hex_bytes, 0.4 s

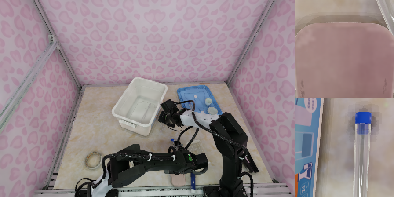R 81 843 514, -27 86 44, 88 41 -24, 27. L 136 858 247, -1 96 28, 100 0 5, 94. Camera 885, -1 77 63, 100 2 0

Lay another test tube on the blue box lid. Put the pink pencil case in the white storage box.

8027F07F18098047FFB9F7FA8077FD800800800001
